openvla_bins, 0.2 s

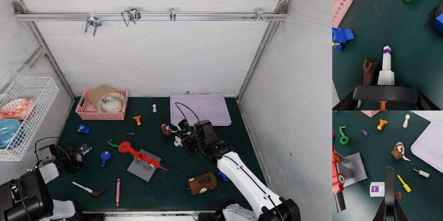R 83 145 813, -45 4 89, 77 -50 41, 12. L -462 243 923, 6 -2 100, 66 75 -3, 76. Camera 900, 0 -65 -76

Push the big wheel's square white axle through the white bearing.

128 128 128 128 128 128 0 129 128 129 128 129 128 97
